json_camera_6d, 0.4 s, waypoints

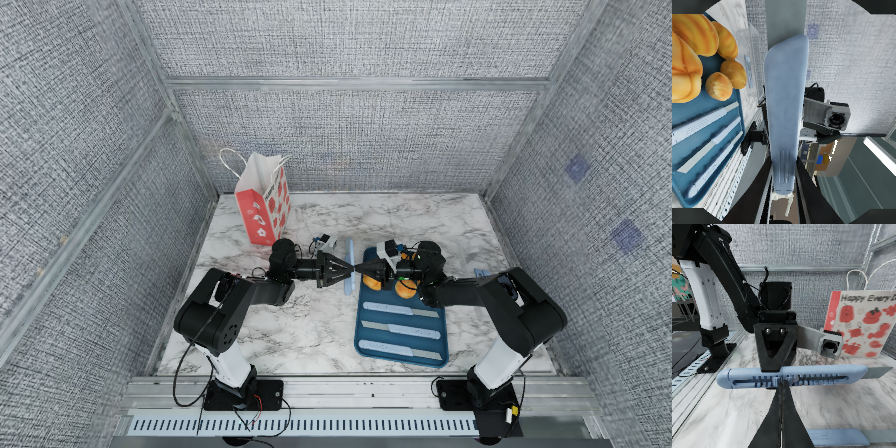R 65 122 795, -100 -2 5, 5 -75 66, 0. L 37 128 786, 100 4 -3, 0 -65 -76, 23. Camera 876, 0 -63 -77
{"right": {"position": [0.065, 0.122, 0.795], "rotation": [-0.021, -0.662, -0.749, 0.045, -0.749, 0.661], "gripper": 0.000}, "left": {"position": [0.037, 0.128, 0.786], "rotation": [0.051, -0.760, 0.648, 0.000, -0.649, -0.761], "gripper": 0.023}}

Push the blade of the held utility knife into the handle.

{"right": {"position": [0.062, 0.162, 0.756], "rotation": [-0.019, -0.649, -0.760, -0.008, -0.760, 0.649], "gripper": 0.000}, "left": {"position": [0.036, 0.123, 0.788], "rotation": [0.023, -0.760, 0.649, -0.003, -0.649, -0.761], "gripper": 0.000}}
